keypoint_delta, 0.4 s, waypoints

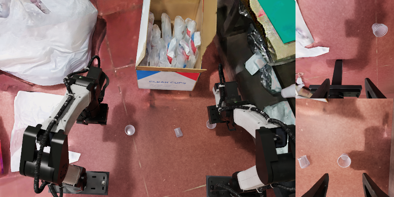R 274 1081 268, -4 98 19, 99 2 14, 55. L -190 995 216, -2 97 -23, 100 1 -6, 55. Camera 1211, 0 96 30, 100 0 0

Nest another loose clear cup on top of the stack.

R495558509509504482500503483 L374475447495505591514507530
